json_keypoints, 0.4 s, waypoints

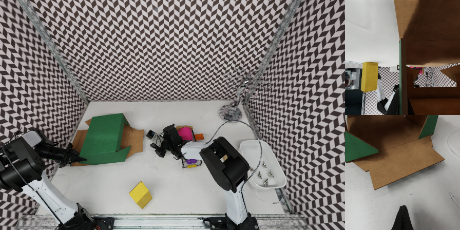R 359 63 43, 30 77 -57, 93 -36 0, 0. L 267 388 82, 5 -81 -59, 100 4 2, 4. Camera -42 -53 797, 64 0 -77, 0 -100 -1
{"right": {"points": [323.4, -28.9, 111.1, 349.6, 66.9, 42.9, 368.2, 59.7, 42.9]}, "left": {"points": [261.4, 484.8, 152.8, 279.0, 388.7, 82.2, 255.3, 387.6, 81.7]}}

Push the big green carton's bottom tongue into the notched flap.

{"right": {"points": [322.1, 2.2, 91.2, 347.9, 99.6, 25.3, 366.7, 92.6, 25.4]}, "left": {"points": [259.9, 485.0, 146.3, 276.4, 384.7, 81.7, 256.4, 383.7, 81.4]}}
